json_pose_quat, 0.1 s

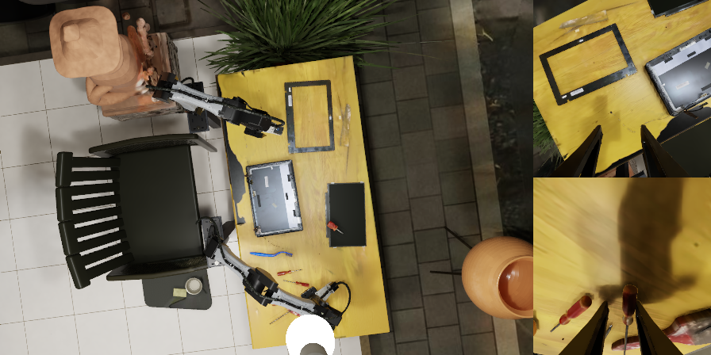R 378 -562 14, -3 2 -100, 45 -89 -3, 36. L 283 142 182, 41 -21 -89, -45 -89 0, 50. Camera 310 -41 1994, -3 0 -100, 99 -13 -3
{"right": {"position": [0.378, -0.562, 0.014], "rotation": [0.012, -0.972, -0.234, 0.010], "gripper": 0.036}, "left": {"position": [0.283, 0.142, 0.182], "rotation": [0.054, 0.945, -0.227, 0.228], "gripper": 0.050}}

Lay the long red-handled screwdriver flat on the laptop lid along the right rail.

{"right": {"position": [0.379, -0.563, 0.007], "rotation": [0.005, -0.972, -0.234, 0.006], "gripper": 0.000}, "left": {"gripper": 0.051}}
